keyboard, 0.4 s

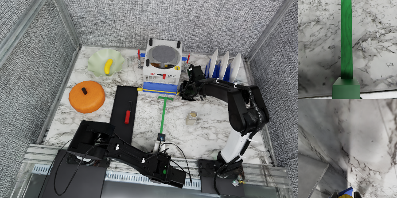R 185 824 532, -34 86 37, -12 35 -93, 17. L 54 812 198, 10 81 58, 99 -1 -16, 20. Camera 871, 1 86 51, 100 -1 0

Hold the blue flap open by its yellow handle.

R> a1 r19 w7 k1 x17 L> x20
